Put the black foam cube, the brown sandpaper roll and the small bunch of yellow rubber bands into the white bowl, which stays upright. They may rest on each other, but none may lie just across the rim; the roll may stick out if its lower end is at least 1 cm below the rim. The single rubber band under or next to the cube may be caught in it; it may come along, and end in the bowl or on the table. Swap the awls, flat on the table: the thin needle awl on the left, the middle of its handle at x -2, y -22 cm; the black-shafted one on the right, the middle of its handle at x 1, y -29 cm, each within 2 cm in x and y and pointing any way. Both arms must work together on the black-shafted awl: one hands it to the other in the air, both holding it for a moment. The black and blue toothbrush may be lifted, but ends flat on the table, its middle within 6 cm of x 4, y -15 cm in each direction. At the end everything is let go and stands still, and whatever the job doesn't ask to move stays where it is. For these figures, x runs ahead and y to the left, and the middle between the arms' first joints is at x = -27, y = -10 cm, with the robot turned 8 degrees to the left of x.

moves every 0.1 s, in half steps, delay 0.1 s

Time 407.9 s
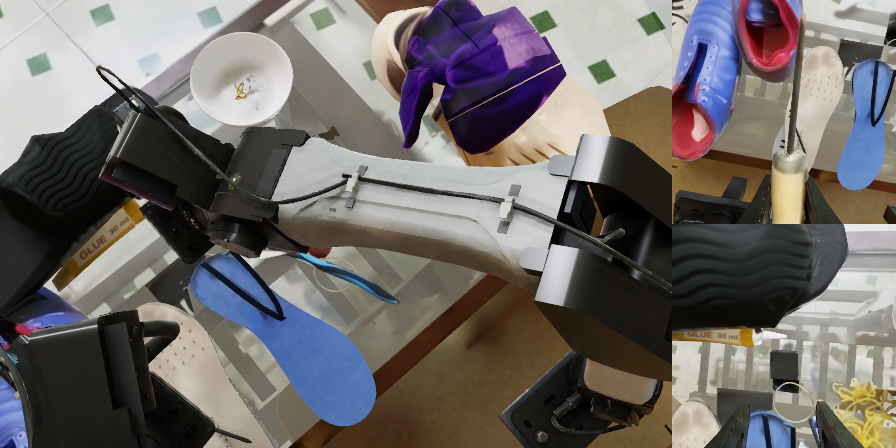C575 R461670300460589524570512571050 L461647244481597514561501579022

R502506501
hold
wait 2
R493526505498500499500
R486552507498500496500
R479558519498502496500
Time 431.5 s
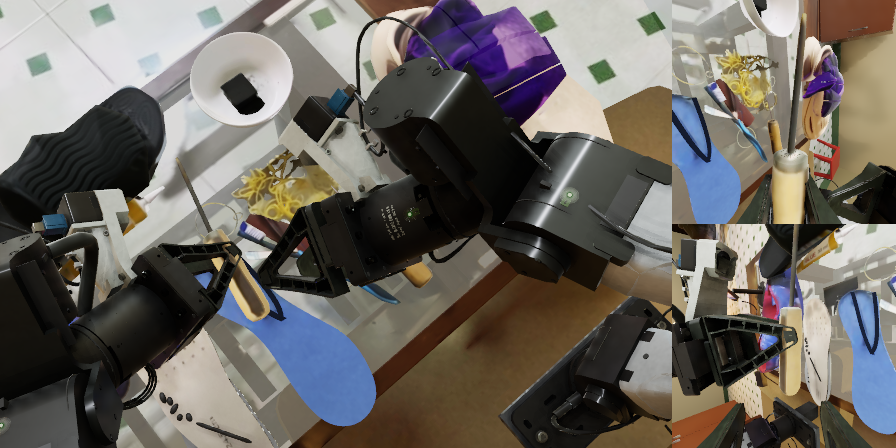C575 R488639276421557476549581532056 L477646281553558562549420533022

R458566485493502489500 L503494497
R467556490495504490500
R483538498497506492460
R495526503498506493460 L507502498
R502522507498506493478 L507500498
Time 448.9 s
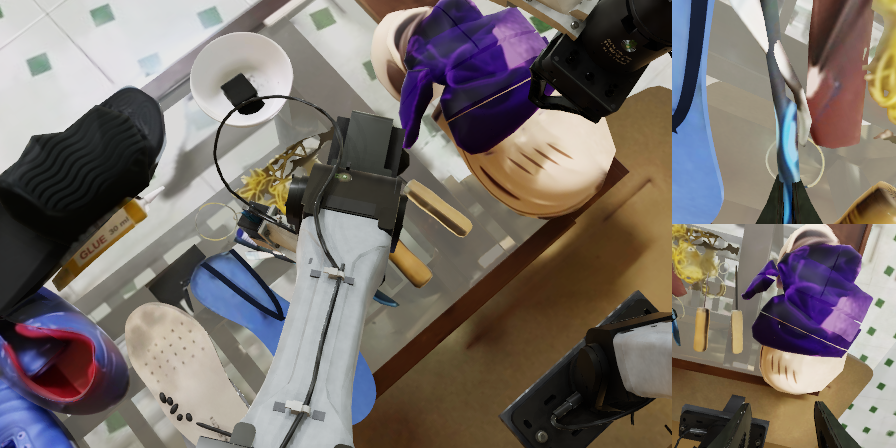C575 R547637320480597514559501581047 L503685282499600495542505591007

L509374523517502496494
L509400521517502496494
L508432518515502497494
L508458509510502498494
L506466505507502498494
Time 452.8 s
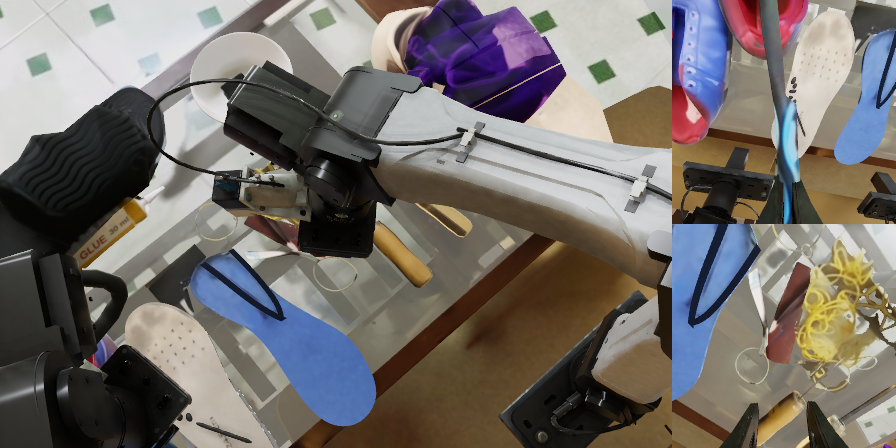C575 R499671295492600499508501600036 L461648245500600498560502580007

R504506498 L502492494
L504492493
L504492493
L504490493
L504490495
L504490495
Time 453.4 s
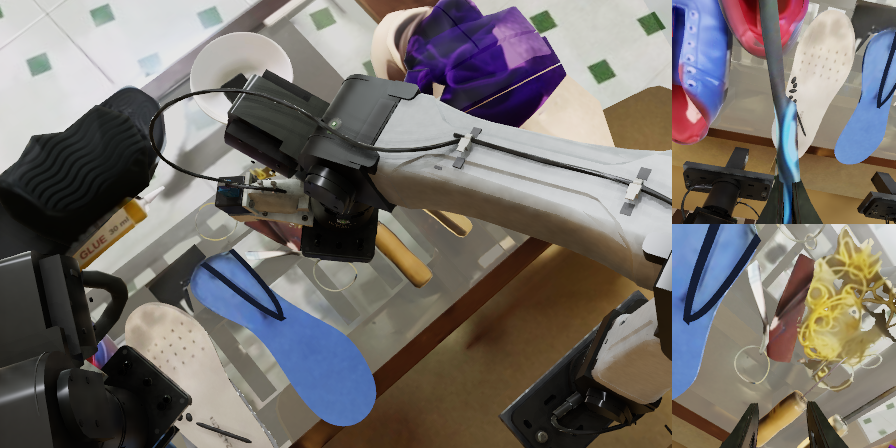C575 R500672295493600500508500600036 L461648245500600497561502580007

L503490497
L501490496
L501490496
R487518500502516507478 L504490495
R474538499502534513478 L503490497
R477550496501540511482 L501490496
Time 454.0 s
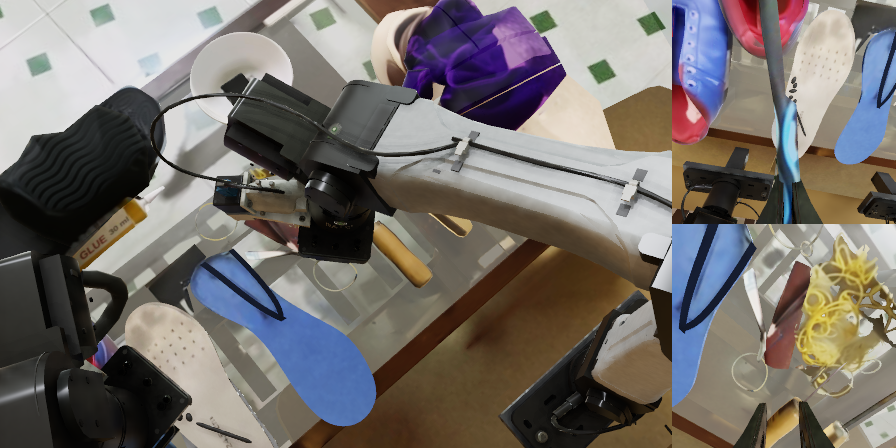C575 R498674295490599502511499599020 L461648245500600497561502580007

R485552495498540509491 L501490496
R495550496496528502500 L503490497
R504546495495518496500 L504490495
R505540497495508496500 L504490495
R505534497498504496500 L501490496
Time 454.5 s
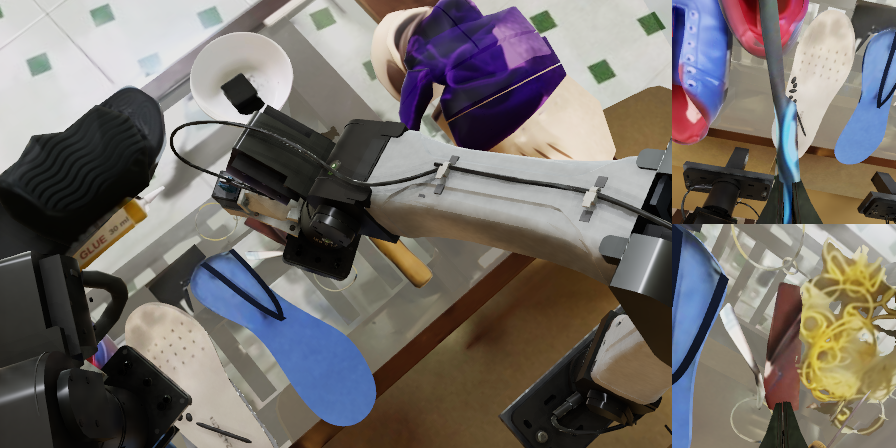C575 R494682294483598505529500596003 L461648245500600497561502580007

R514524496 L501490496
R521518494 L503490497
R529516494 L504490495
R536516492497500495500 L504490495
R543516490497500492500 L501490496
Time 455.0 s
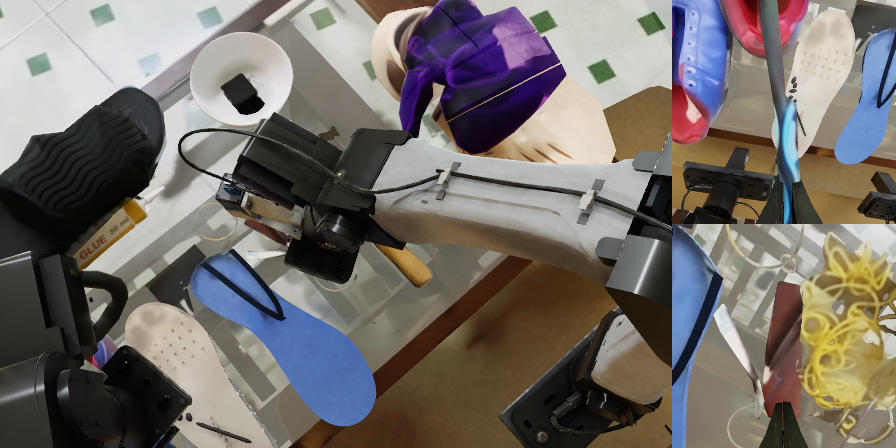C575 R495684294481598506530499596003 L461648245500600497561502580007

R544516488495500490500 L501490496
R536504492495500490506 L501490496
R530494496495500490506 L503490497
R521484500497500495534 L504490495
R509472505498500499532 L504490495
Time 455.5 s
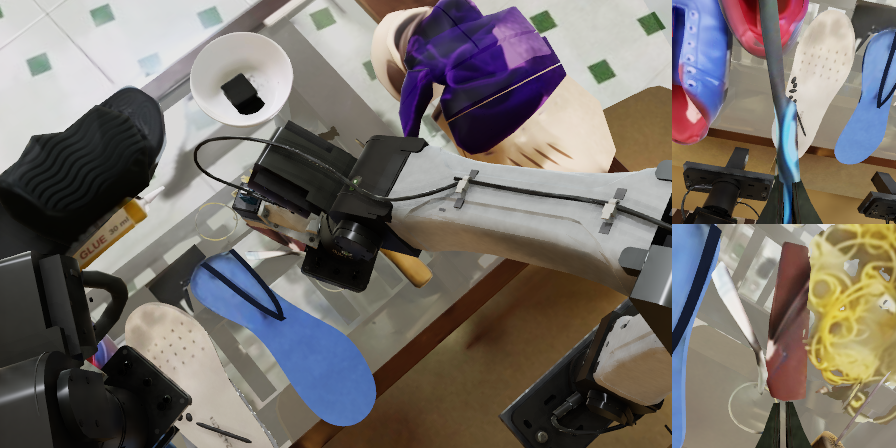C575 R500684292485599504530500595014 L461648245500600497561502580007

R501472508500500503515 L501490496
R493472515503500505500 L501490496
R490478515505500507500 L503490497
R491484513503500505500 L504490495
R492484512 L504490495
R492484512 L501490496
R492482512 L501490496
R492484512 L501490496
R492484512 L504490495
R492484512 L504490495
R492484512 L503492497
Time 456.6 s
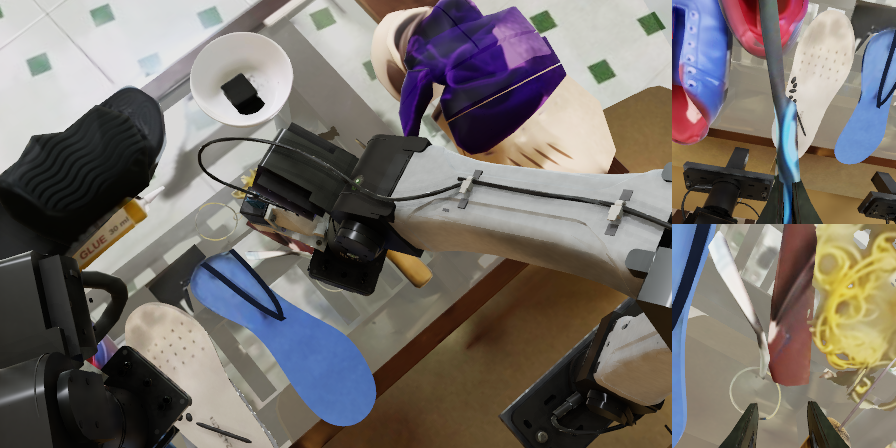C575 R502684291488599503530501595037 L461648245500600498561502579007

R492484512 L501494498
R492484512 L503494497
R492486509 L503494497
R491488508 L503494497
R493492505 L503494497
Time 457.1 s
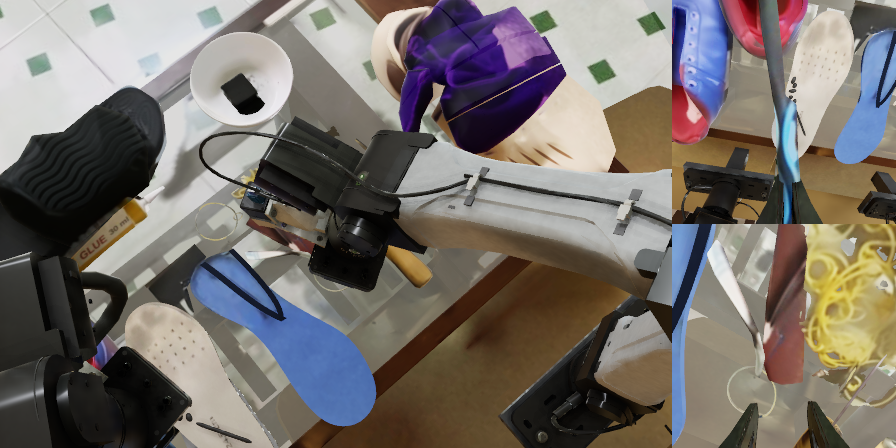C575 R502683292487599504530500595037 L461648245500600498561501579007

R497496503 L503494497
L501494498
hold
hold
hold
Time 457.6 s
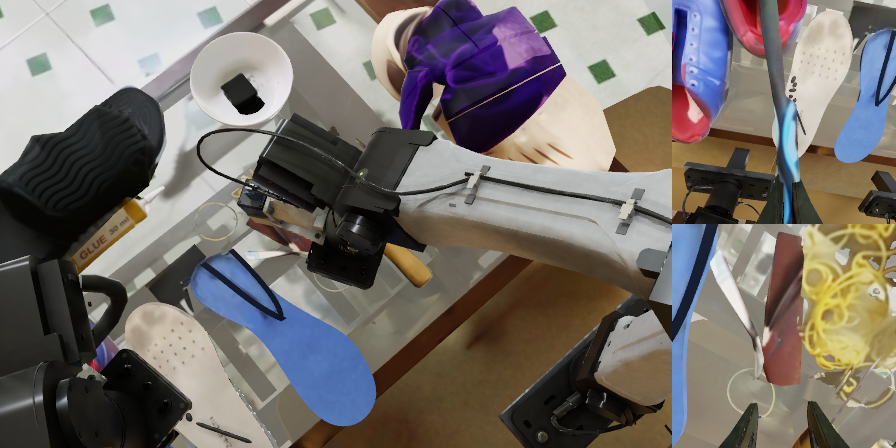C575 R501682292486599504530500596037 L461647244500600499561501579007

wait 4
R496510499490494494495
R490522499479488487495
R484532500476486488500
R489542491476486488500
R488534490484488494500
R483528496490492499500
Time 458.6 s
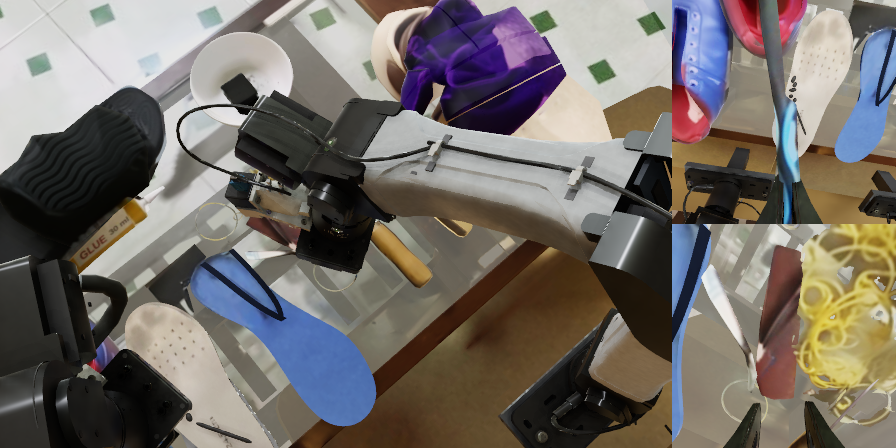C575 R499683294491600497525505597033 L461647244500600499561501579007

R484526488491498498500
R483528483491500498500
R487526481491500498500
R492524485491502498500
R493522484493500496500
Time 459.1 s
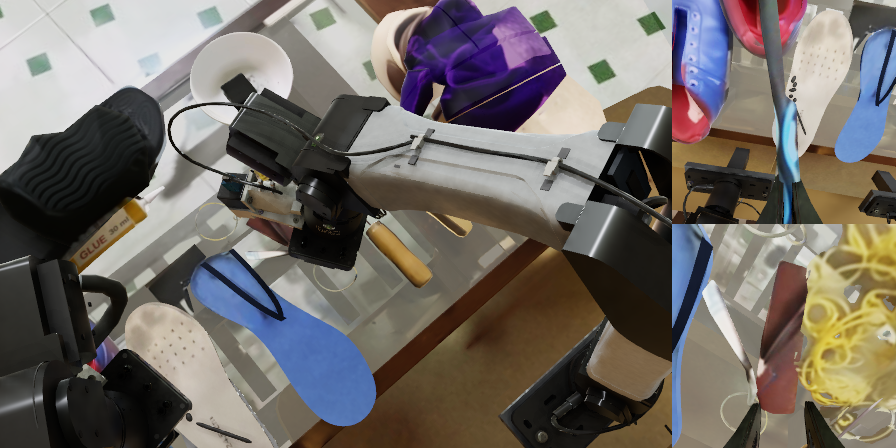C575 R497684295491600495523507597033 L461647244500600499561501579007

R493522484493500496500
R495522485493500496500
R496522483493500496500
R496522483493500496500
R496522483493500496500
R496522483493500496500
R496522483493500496500
R497518485494500498500
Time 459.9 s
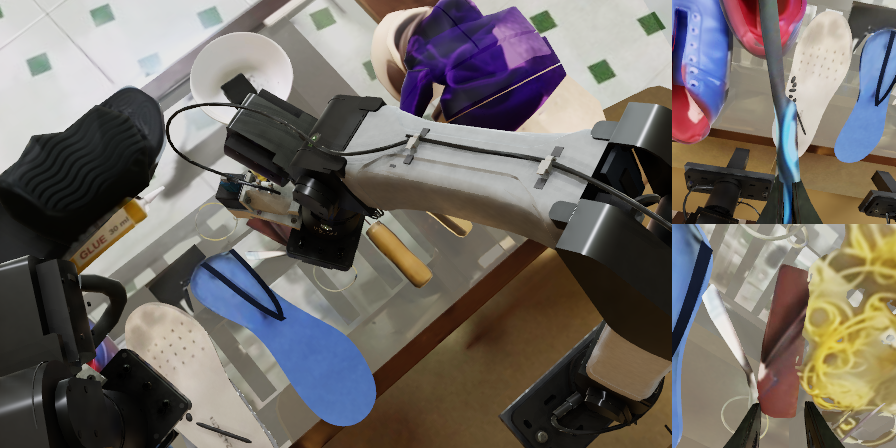C575 R496685294492600494524508597033 L461647244500600499561501579007

R498512487
R501512490
R502512491
R502512491
R502512491
R502512491
R502512491
R502512491
R503512490
R505512491
R505512491495498496495
R505512491494498498495
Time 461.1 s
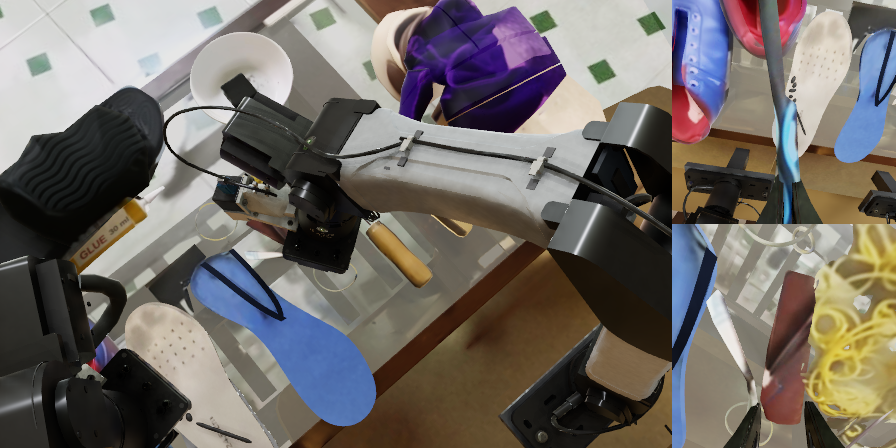C575 R496685294491599494524508597032 L461647244500600499561501579007

R505512491495498496494
R506512490495498496494
R506512490497498497494
R509512489495498496494
R509512489495498496494
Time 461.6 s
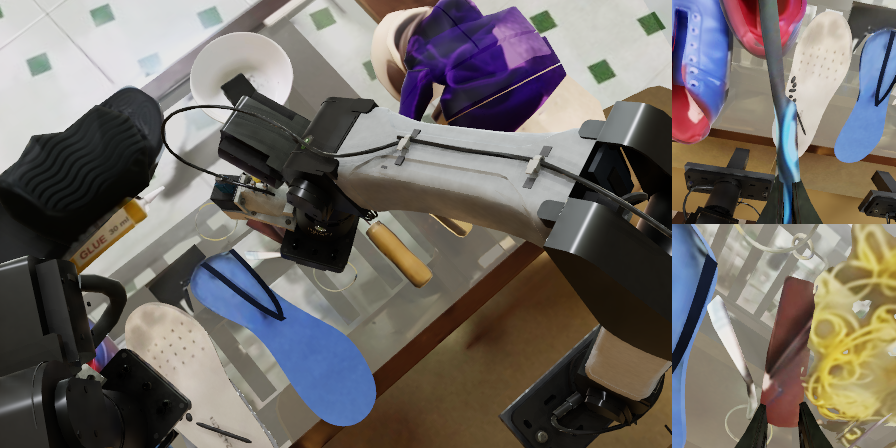C575 R495686294491599494524508597023 L461647244500600499561501579007

R509512489495498496495
R509512489495498496495
R530502486495490496507
R554492483495482496500
R547460488497478500500
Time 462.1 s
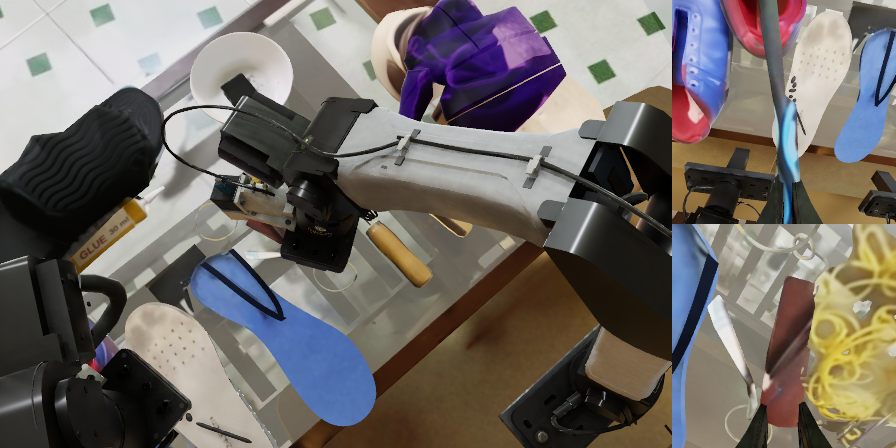C575 R495686294491599493523509597023 L461647244500600499561501579007

R534428497500478503500
R514404512506486508500
R495386522510492513500
R489410522511496515500
R493442520510498513500
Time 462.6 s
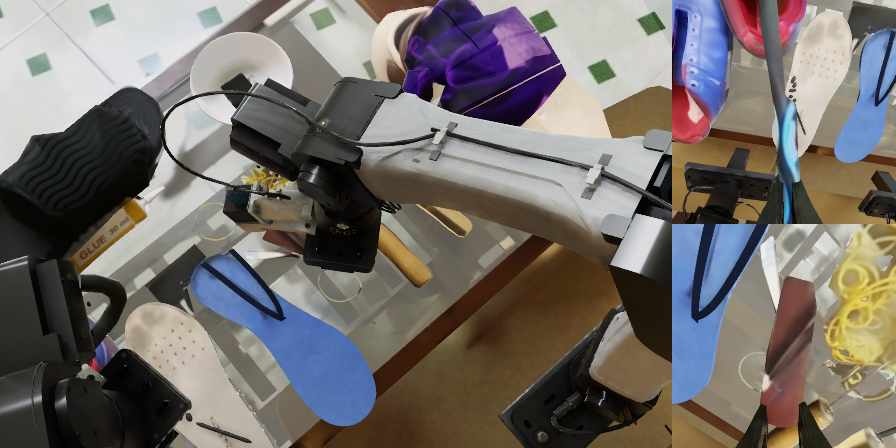C575 R501675291496599488513512598023 L461647244500600499561501579007

R501466517508500509500
R504472514506500508500
R504472514508502507500
R504472514508502507500
R504472514508502507500
R504472514508500507500
R504472514508500507500
R504472514508500507500
R504472514508502507500
R504472514508502507500
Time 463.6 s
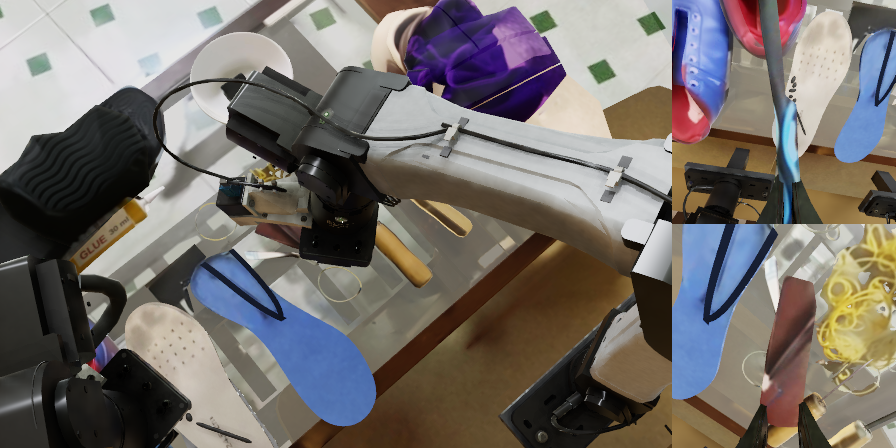C575 R500673291494599489512511599023 L461647244500600499561501579007

R504476514506502505500
R504480511506500505500
R504480511506500505500
R504480511506500505500
R504480511505500504500
R504480511505502504500
R504480511506502505500
R502480510506502505500
R502480510506502505500
R504482511505502504500
R505482510505500504500
R502482510505502504500
R502482510505502504500
R498484546514490493500
R495484580521480484500
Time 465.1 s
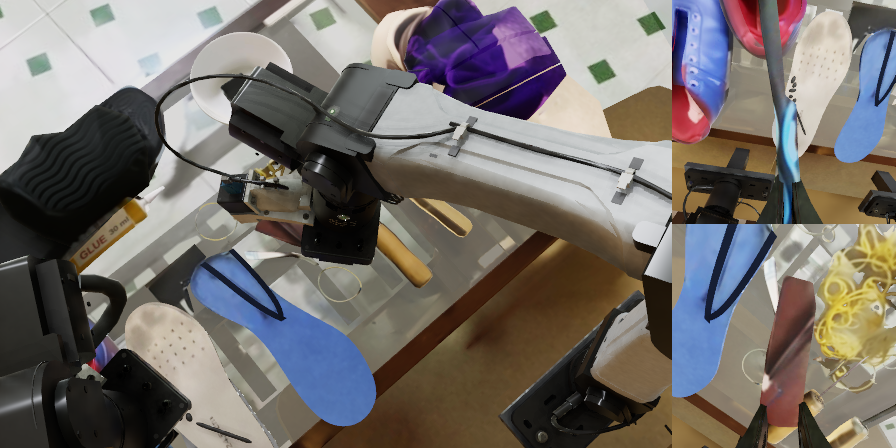C575 R500671292493599490511511599023 L461647244500600499561501579007

R480476631534462479500
R476470656541448474500
R472456674546438474500
R473450679549434471500
R475452676550432466500
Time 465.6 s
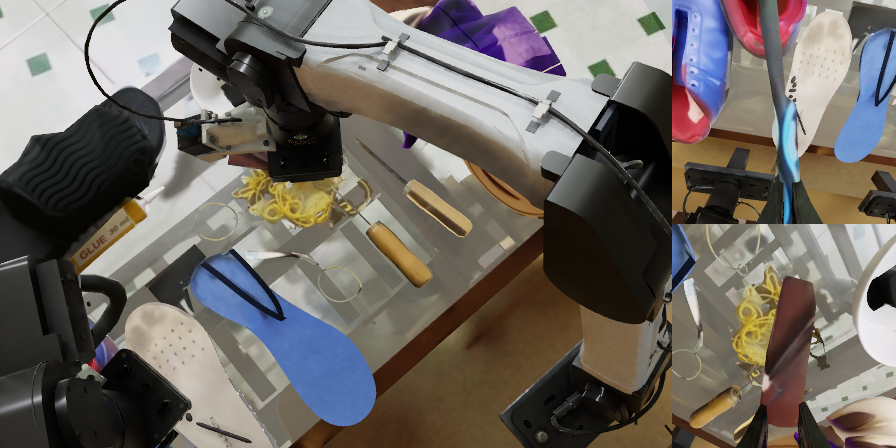C575 R492665316503600507487493599023 L461647244500600499561501579007

R476458672549434461500
R476492627547450445500
R474522586549466434500
R491552548538480443500
R499560523528488458500
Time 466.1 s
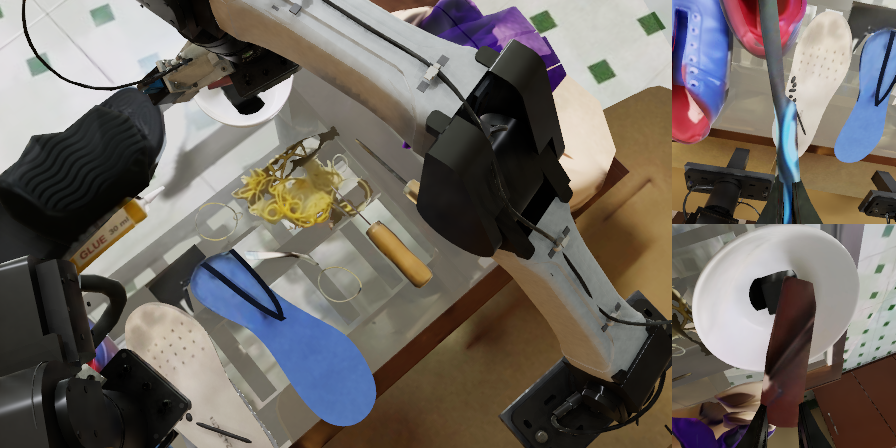C575 R483663340521591536453477585023 L461647244500600499561501579007

R511520518515494479500
R514494517508496491500
R514492515505498494500
R512494513505498494500
R512494513505500494500
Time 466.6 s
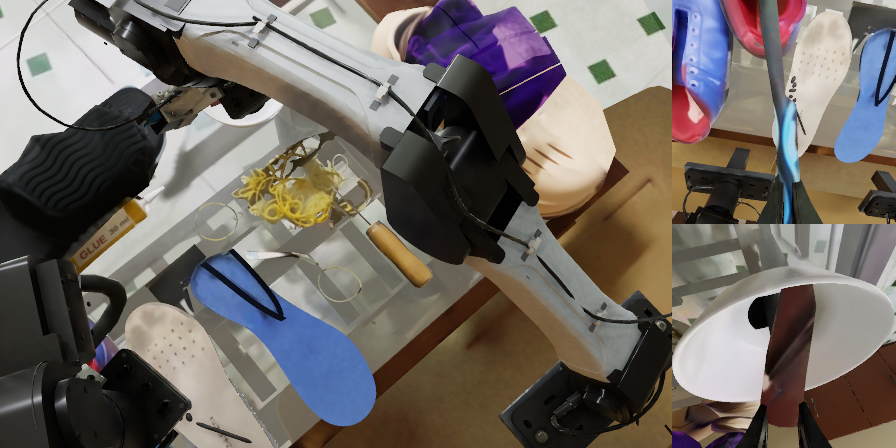C575 R481668341527587542446477581023 L461647244500600499561501579007

R512494513505500494500
R512494513507500495500
R511494515507500495500
R512494513505500494500
R515494513505500494500
R514494512505500494500
R515494513505500494500
R515494513505502494500
R515494513505502494500
R514494512505502494500
R512494513507500495500
R511494515505500497515
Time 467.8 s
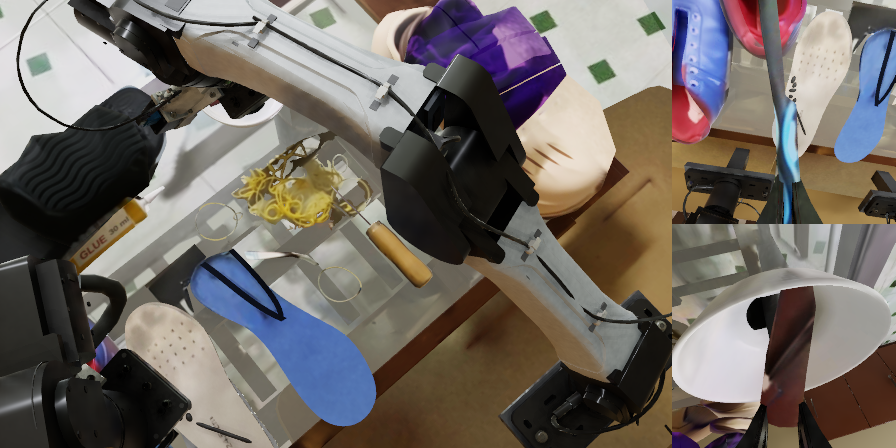C575 R481668341526587542445477581023 L461647244500600499561501579007

R515494513505502494515
R515494513505502494508
R514494512505502494500
R512494513507500495500
R511494515505500497500
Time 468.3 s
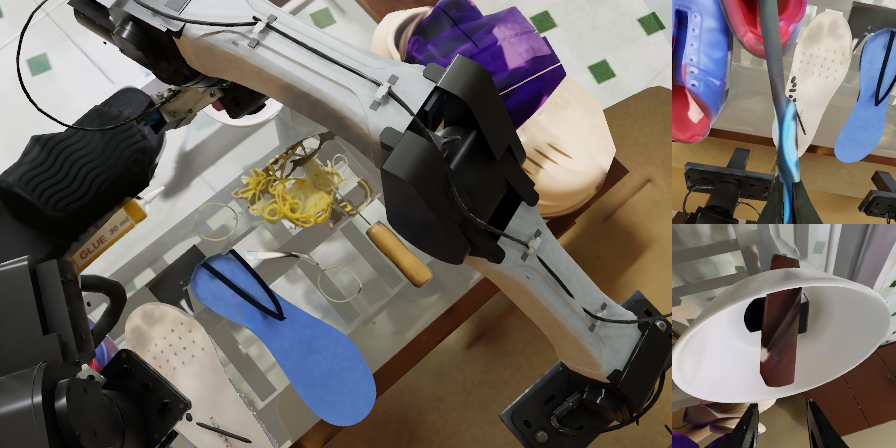C575 R480668341526587542445477581037 L461647244500600499561501579007

R518464507502502504500 L521510539502490501494
R521436503500502513500 L542520581503480503494
R553420482484522531500 L574538616500464503494
R579406463470540548500 L595556629499452502494
R610408468468562559500 L605564630497444503494
R625424478469576561500 L603564628497440503494
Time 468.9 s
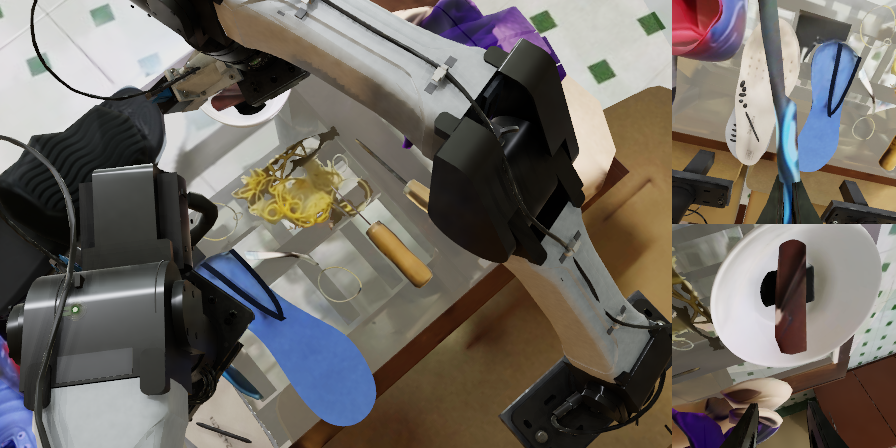C575 R488659338517594531458479588037 L474651263500600501552499585007

R631434494475586560506 L595578626499446504494
R630438506480590560506 L592592623498452506494
R627434512483592559506 L579610607496466505494
R626428513486590559500 L570624597496476505494
R603438509487578552500 L542634549492484506494
